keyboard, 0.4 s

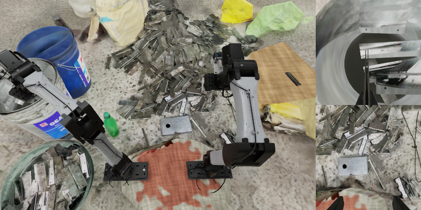R 230 599 483, -8 88 47, 100 5 7, 61. L -565 590 438, -65 74 17, 22 -3 97, 6. Camera 1030, -1 84 54, 100 1 0

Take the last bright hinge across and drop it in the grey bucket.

R> d5 r2 s2 e3 j1 L> a9 f10 k1 q2 l2 x6
